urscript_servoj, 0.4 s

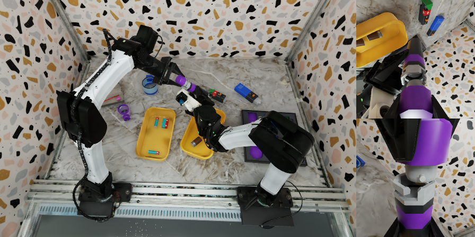R joints 49 101 38 61 37 -43, 368 -39 188, 98 20 -3, 16 -69 70, 35. L joints -23 111 109 -61 44 -89, 367 22 256, 3 -77 -64, 80 -36 48, 35. Camera -136 0 842, 50 3 -87, 3 -100 -2
servoj([0.8506, 1.7619, 0.6590, 1.0688, 0.6448, -0.7547]) # right
rq_move(161) # right
servoj([-0.4096, 1.9299, 1.8981, -1.0636, 0.7700, -1.5450]) # left
rq_move(162) # left

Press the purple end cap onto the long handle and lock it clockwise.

servoj([0.8457, 1.7541, 0.6546, 1.0622, 0.6346, -0.7543]) # right
rq_move(197) # right
servoj([-0.4025, 1.9311, 1.8837, -1.0506, 0.7768, -1.5414]) # left
rq_move(198) # left
